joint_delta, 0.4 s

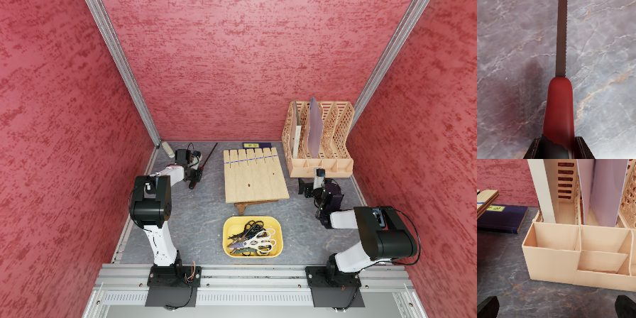R joints 2 90 20 54 -5 -2, 389 -279 112, 95 11 -29, 12 -99 2, 92. L joints 0 110 68 -16 9 13, 457 277 44, 51 -16 -85, -28 -96 1, 29. Camera -121 62 885, 63 0 -77, 0 -100 0

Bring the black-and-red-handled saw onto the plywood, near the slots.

L491368594334505485471
